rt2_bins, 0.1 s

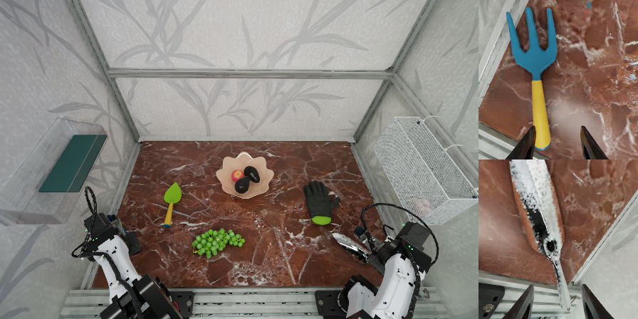R 115 -419 93, 26 -27 -93, 55 -75 37, 51. L 152 433 73, 26 16 -95, 51 -86 -1, 47. Camera -124 65 893, 64 -2 -77, -1 -100 1

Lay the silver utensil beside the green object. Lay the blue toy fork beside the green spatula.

0 127 127 128 127 128 132 120 126 129 128 128 127 129 124
